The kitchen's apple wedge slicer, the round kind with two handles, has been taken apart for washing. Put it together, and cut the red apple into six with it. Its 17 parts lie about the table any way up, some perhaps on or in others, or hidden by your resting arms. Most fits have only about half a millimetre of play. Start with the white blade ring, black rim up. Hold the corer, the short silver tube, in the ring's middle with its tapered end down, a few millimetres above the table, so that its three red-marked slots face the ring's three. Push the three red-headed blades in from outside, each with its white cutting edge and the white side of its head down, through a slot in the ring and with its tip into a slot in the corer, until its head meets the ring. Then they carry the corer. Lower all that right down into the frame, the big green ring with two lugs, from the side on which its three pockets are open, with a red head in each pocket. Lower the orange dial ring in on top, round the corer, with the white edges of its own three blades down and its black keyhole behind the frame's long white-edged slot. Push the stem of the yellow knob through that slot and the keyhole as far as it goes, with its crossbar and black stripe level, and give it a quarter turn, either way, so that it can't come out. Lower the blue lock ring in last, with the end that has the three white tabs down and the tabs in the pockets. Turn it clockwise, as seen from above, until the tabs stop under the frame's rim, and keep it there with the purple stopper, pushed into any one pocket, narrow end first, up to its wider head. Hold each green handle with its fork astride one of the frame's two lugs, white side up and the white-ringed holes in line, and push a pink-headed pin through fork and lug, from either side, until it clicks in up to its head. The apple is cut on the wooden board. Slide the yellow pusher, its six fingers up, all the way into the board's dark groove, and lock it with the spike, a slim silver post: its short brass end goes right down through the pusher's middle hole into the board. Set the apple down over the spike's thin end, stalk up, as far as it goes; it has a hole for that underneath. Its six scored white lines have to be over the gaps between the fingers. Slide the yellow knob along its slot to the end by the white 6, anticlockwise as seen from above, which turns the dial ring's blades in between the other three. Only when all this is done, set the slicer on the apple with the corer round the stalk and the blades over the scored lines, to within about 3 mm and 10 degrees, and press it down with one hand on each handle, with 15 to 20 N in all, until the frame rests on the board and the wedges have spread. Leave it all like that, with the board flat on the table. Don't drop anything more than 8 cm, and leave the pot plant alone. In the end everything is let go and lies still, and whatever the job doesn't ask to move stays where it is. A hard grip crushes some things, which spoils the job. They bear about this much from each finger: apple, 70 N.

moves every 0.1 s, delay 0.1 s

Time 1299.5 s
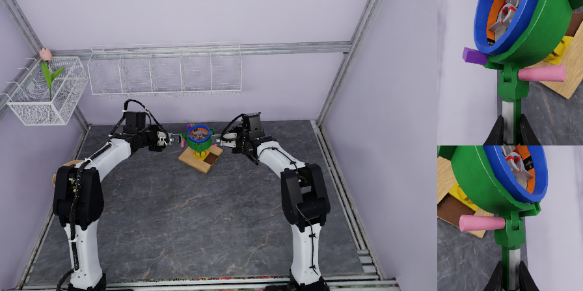C551 R507691415452560564505429570018 L451691418555559559499571430018

R498506501 L498504500
R499504501 L498502500
hold
L498499500
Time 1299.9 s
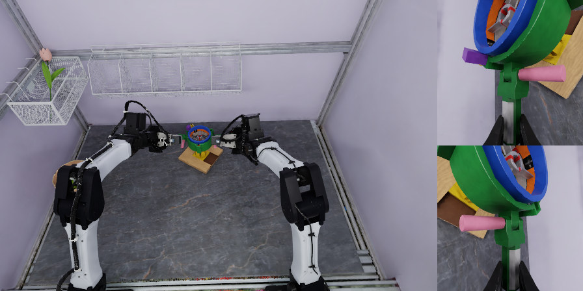C551 R507692416452560563505429571018 L451693418555560558499570429018

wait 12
R500502500 L500501500
R500504500 L500504500
R500507500 L500507500
R500509500 L500508501
R500509500 L500508502
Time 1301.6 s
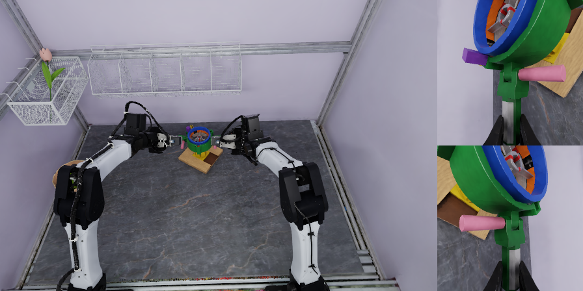C551 R506694416451561563504430572018 L451694418554561558499570428018

R500509500 L500508502
R501510500 L500509503
R501511500 L501511503
R501513500 L501513502
